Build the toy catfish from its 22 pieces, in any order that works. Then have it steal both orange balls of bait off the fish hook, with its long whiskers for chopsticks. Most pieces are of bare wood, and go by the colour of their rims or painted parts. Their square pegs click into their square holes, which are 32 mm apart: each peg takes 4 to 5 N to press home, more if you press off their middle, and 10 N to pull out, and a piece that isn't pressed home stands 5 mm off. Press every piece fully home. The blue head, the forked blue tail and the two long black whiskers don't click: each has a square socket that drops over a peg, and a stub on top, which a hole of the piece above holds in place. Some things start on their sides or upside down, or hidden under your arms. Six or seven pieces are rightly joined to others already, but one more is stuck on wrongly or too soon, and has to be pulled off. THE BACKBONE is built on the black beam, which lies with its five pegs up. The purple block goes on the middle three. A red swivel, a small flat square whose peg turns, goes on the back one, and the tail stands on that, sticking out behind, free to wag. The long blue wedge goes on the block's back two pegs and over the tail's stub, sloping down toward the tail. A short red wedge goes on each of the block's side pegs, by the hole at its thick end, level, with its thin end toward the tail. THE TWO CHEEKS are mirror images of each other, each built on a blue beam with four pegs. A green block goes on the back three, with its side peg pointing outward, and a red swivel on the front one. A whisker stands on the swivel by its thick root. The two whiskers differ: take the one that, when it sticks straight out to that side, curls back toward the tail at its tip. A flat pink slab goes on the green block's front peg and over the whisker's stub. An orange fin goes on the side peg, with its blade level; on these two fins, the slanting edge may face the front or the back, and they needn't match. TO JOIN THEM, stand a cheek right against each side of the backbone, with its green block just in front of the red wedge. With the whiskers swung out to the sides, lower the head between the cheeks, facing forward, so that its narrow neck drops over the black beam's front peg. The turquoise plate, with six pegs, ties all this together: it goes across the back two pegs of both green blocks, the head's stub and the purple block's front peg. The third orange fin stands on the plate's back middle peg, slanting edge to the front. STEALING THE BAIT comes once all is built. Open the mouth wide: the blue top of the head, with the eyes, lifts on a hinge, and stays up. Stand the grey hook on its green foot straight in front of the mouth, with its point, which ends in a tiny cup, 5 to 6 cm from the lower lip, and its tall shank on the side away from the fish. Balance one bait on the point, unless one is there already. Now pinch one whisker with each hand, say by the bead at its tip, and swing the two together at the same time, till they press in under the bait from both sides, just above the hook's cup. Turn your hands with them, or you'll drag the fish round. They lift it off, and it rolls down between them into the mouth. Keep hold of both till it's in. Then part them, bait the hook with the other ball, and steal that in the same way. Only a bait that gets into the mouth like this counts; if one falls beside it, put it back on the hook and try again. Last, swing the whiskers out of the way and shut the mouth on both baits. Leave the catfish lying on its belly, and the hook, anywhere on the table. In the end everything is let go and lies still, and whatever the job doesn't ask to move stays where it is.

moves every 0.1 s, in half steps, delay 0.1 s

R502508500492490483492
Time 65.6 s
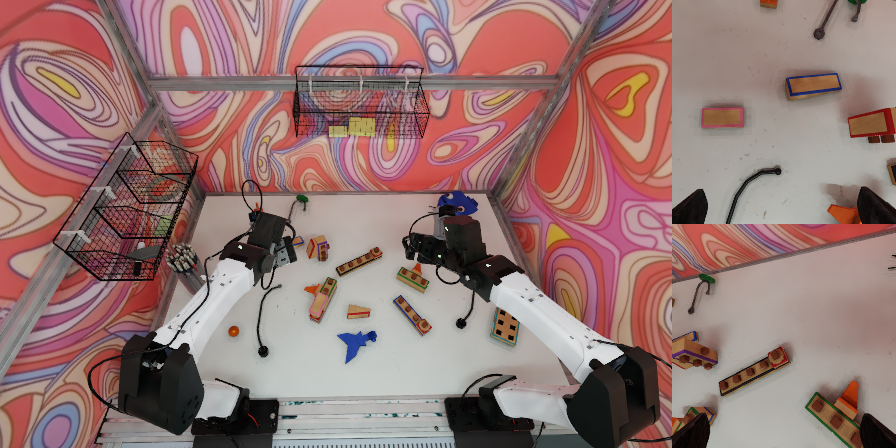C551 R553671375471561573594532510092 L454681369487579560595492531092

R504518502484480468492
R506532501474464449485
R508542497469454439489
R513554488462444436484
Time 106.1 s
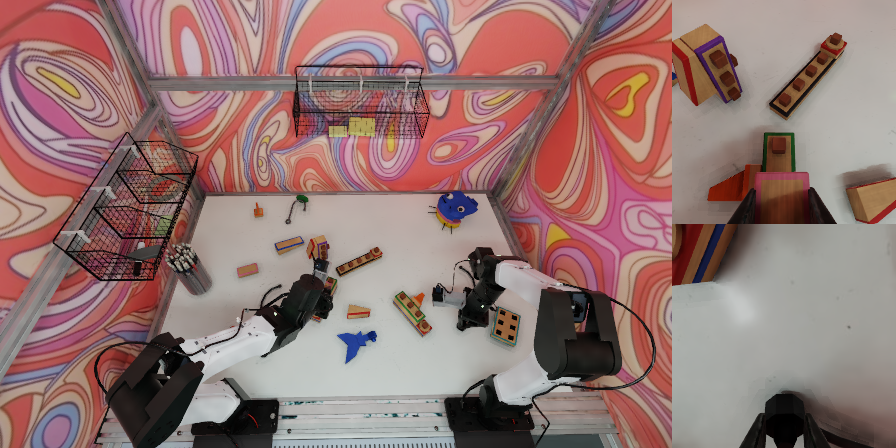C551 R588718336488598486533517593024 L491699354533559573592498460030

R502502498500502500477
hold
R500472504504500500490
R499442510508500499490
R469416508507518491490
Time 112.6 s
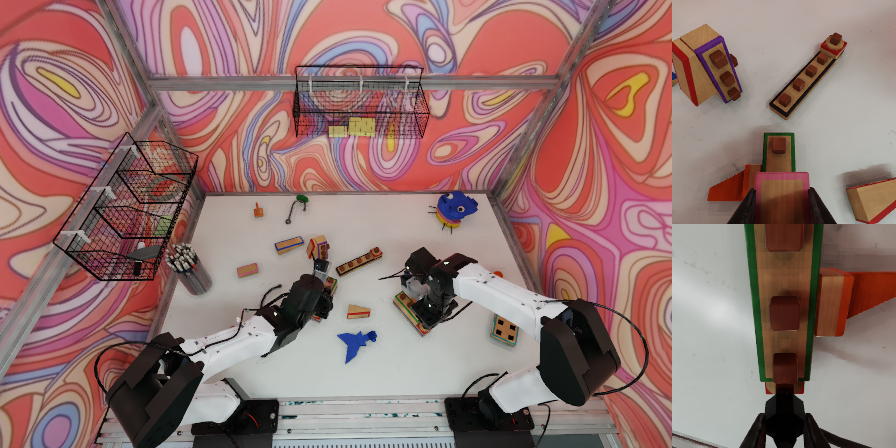C551 R560707334503600497583499556024 L491699354533559573592498460030

R498500502
R496502504
R498502504
R498502504
R498498504
R498498504
R498498504
R498498504
R498498504
R498498504
R498498504
R498498504
R498496504
R498496504
R498496502
R500504500498498498490
R502512496493500495490
R502516496491500495490
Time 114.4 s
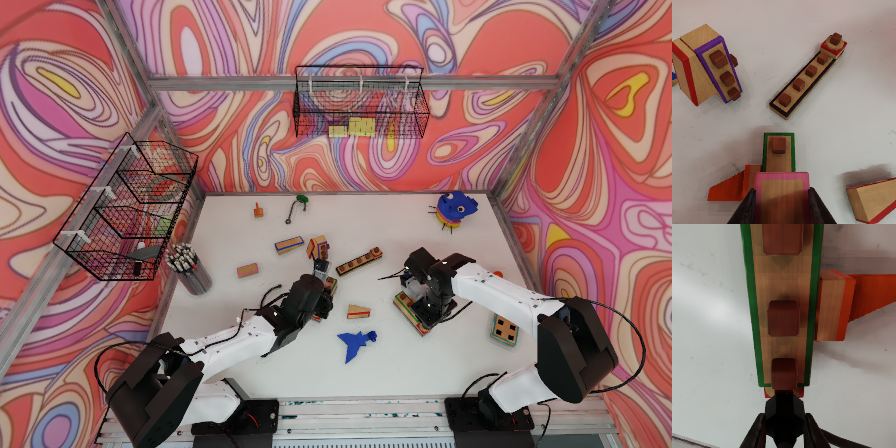C551 R560708334505600495583499556024 L491699354533559573592498460030

R503516494491500495490
R503518494493500495490
R503520492493500495490
R503520492494500497490
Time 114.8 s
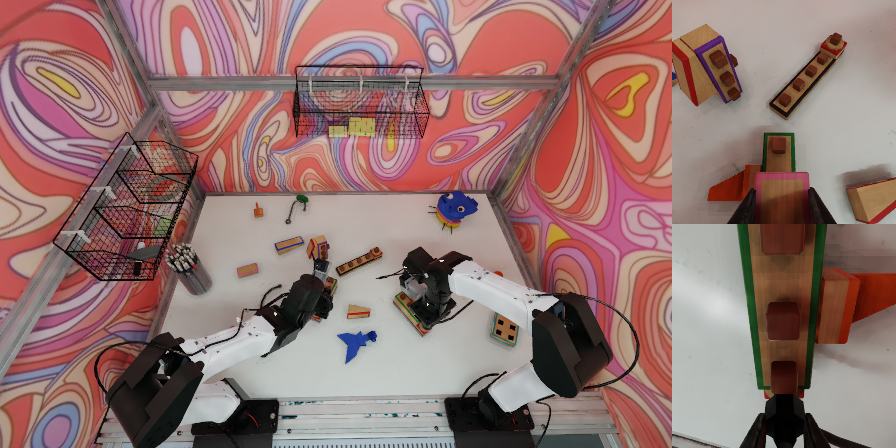C551 R560708334505600494583499556024 L491699354533559573592498460030

R503520492494500497490
R503520494496500496490
R501520494498500498490
R500522498502498502490
R498524500505498505490
R500528498502500504490
R502532496
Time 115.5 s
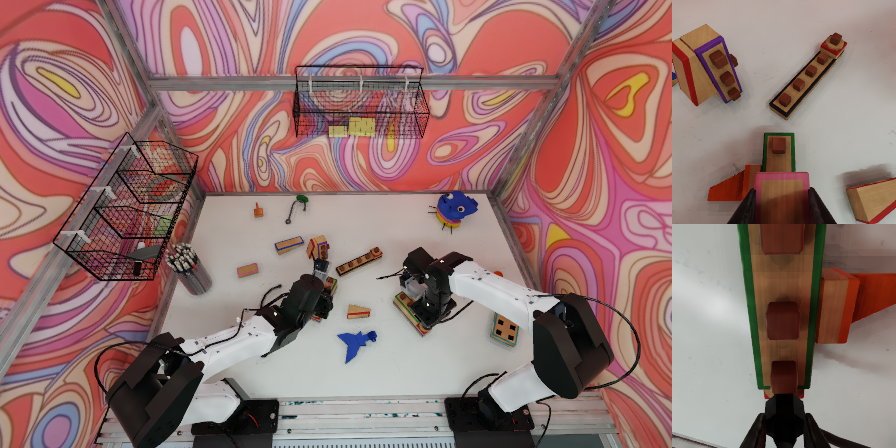C551 R560709334504600495583499556024 L491699354533559573592498460030

R503536494496500500490
R505540491
R505544489494498497490
R507548487492498497490
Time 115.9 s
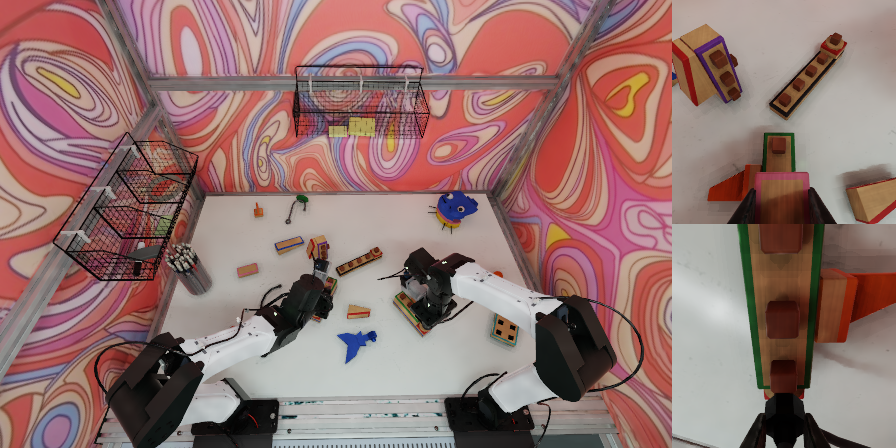C551 R560709334504600496583499556024 L491699354533559573592498460030

R507548487491498495490
R507548487491498495490
R505544489494498497490
R503540492494498499490
R501536494496498498490
R500532498
R500528500498498500490
R498524502
R498524502
R498524502
R498524502
R498524500
R498524502
R498524500
R498524502
R498524502
R498524502
R498524502
R498524502
R498524502
R498524502
R495506507502498502490
R493488511504498504490
R491474511504498504490
R491462513504498504490
R493456509
R500458498
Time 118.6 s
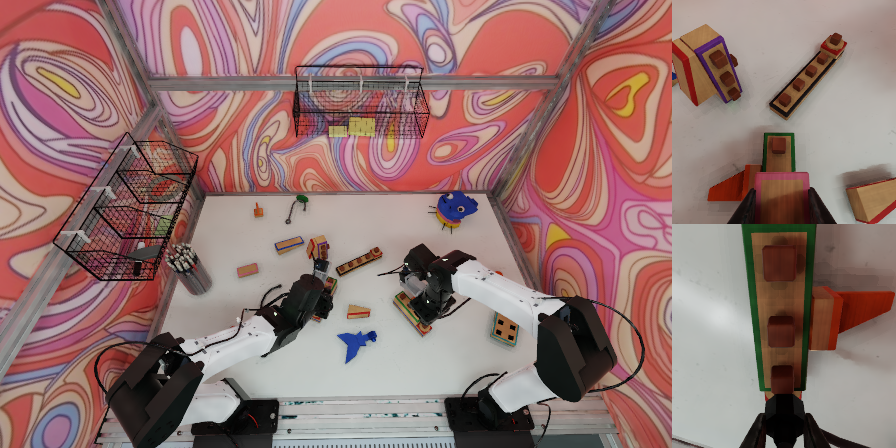C551 R558704337502600499583499556024 L491699354533559573592498460030

R505476489
R508490485494498497490
R508500483494498497490
R506504485494498497490
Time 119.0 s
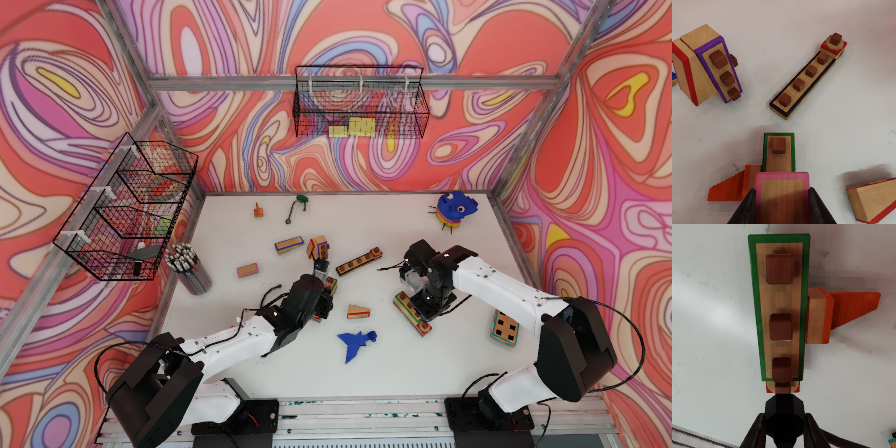C551 R559703336502600498583499556024 L491699354533559573592498460030

R507504487494498497490
R507504487494498497490
R507502487494498497490
R505502487
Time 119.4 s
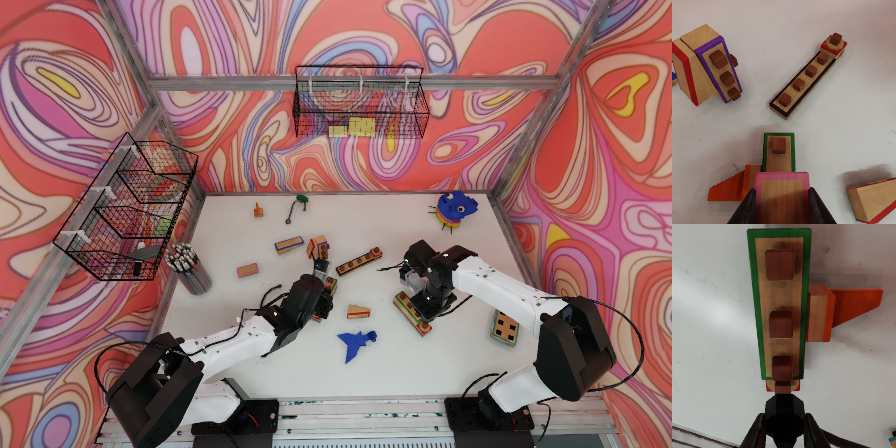C551 R559703336503600497583499556024 L491699354533559573592498460030

R505502489
R505502489
R505500489
R505500489
R505500489
R505500489
R505500489
R505500489
R503500492
R503500494
R502500496
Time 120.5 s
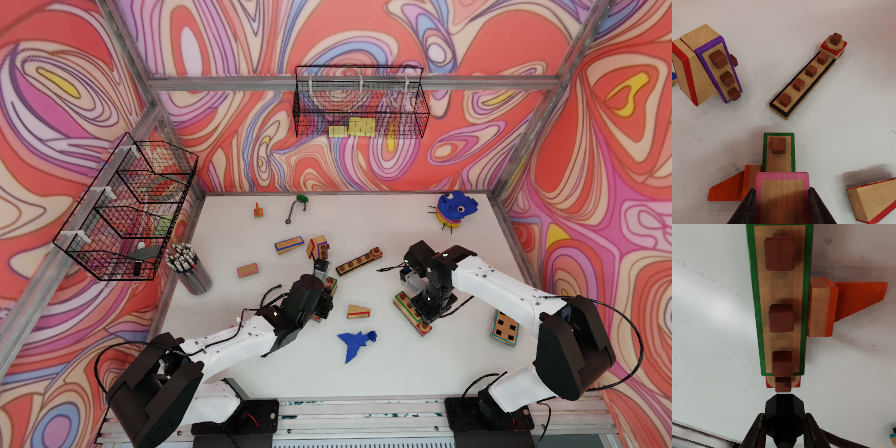C551 R559704335504600496583499556024 L491699354533559573592498460030

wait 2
R500506498
R502512496
R502516496
R502520496
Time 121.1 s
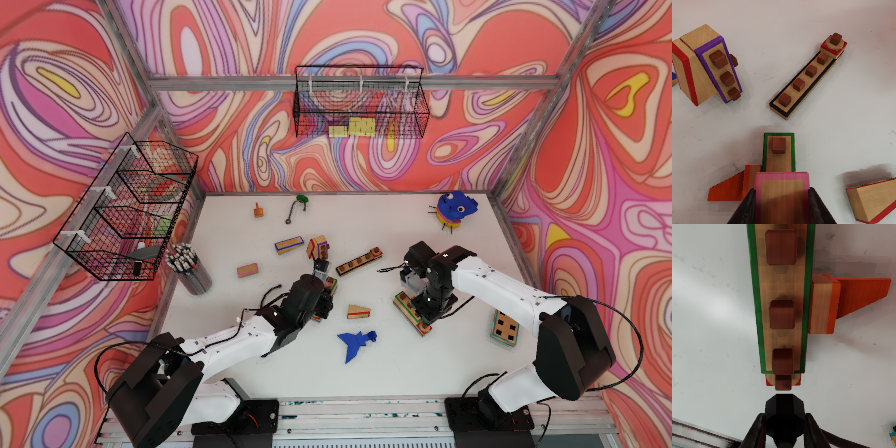C551 R560704334505600494583499556024 L491699354533559573592498460030

R498520500
R496520502502498502490
R496514504
R497510506
